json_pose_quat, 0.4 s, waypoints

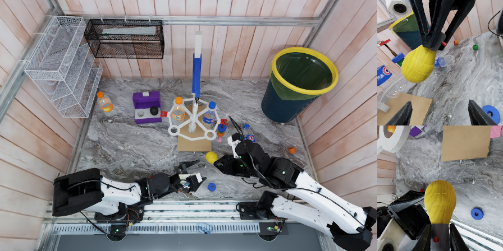R 133 -100 207, 34 61 -72, 7 -78 -63, 20. L 129 -32 149, 46 -88 -12, -82 -36 -45, 66. Camera -130 20 947, 50 -1 -86, -1 -100 1
{"right": {"position": [0.133, -0.100, 0.207], "rotation": [0.333, -0.927, 0.027, -0.172], "gripper": 0.020}, "left": {"position": [0.129, -0.032, 0.149], "rotation": [0.204, 0.531, -0.527, 0.631], "gripper": 0.066}}

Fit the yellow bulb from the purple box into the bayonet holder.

{"right": {"position": [0.128, -0.107, 0.196], "rotation": [0.288, -0.947, 0.120, -0.070], "gripper": 0.014}, "left": {"position": [0.136, -0.046, 0.161], "rotation": [0.149, 0.477, -0.531, 0.684]}}
